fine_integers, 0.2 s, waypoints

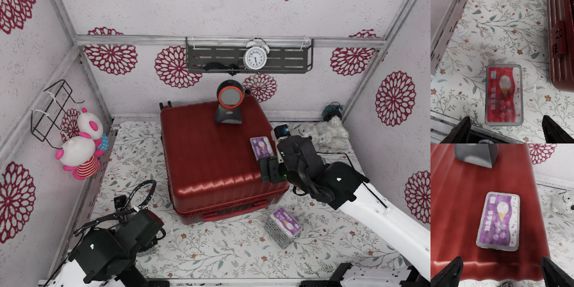R 299 -107 293, 75 19 -63, 26 -96 1, 88. L 132 296 175, 56 17 -81, 31 -95 1, 79. Camera -121 77 879, 64 -2 -77, -1 -100 1
29872,-10666,29273,-27261,-3729,-12944,8789,13166,29583,17458,-28717,-4551,-9264,7870

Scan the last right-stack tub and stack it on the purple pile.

32130,-9919,29917,-27586,-2917,-13086,8842,13171,29599,17446,-28712,-4573,-9268,8042
